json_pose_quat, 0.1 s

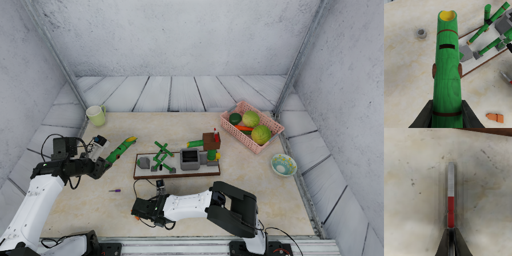R 167 53 24, 47 9 -88, 18 -98 0, 7. L 284 276 187, 56 -32 -76, -47 -88 2, 34. Camera -127 -64 881, 65 0 -76, -1 -100 0
{"right": {"position": [0.167, 0.053, 0.024], "rotation": [0.022, -0.966, -0.089, -0.244], "gripper": 0.007}, "left": {"position": [0.284, 0.276, 0.187], "rotation": [0.093, 0.912, -0.226, 0.331], "gripper": 0.034}}

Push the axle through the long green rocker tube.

{"right": {"position": [0.156, 0.025, 0.065], "rotation": [0.088, -0.972, -0.077, -0.204], "gripper": 0.000}, "left": {"position": [0.293, 0.231, 0.207], "rotation": [0.152, 0.876, -0.319, 0.327], "gripper": 0.000}}
